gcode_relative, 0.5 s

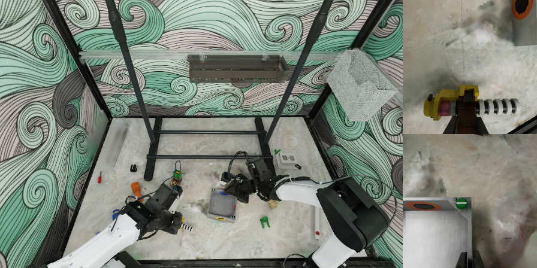R 286 -43 44, 15 70 -70, 98 -22 0, 4. L 159 159 73, 18 -32 -93, -37 -90 24, 15. Camera -52 74 844, 63 -1 -78, -1 -100 1

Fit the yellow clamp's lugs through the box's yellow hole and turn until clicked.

T1 G91 G1 X0.0 Y0.0 Z0.0 A0.0 B0.0 C0.0 S0.0
T2 G91 G1 X-10.4 Y-27.8 Z-6.3 A-6.7 B-8.9 C-15.2 S0.0
